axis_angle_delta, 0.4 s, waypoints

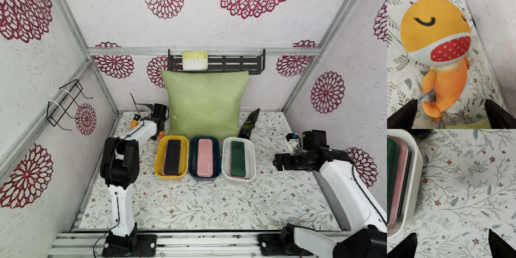R 281 -346 152, 41 1 -91, 1 -100 -1, 85. L 546 275 93, 60 31 -74, 79 -40 47, 86. Camera -57 58 793, 64 0 -77, -1 -100 0

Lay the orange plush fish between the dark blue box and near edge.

right position: 0.0 0.0 0.0; rotation: -0.11 -0.39 0.92 0.1; gripper: 8.6
left position: 3.1 2.6 -5.0; rotation: 0.71 0.22 0.67 2.2; gripper: 8.6
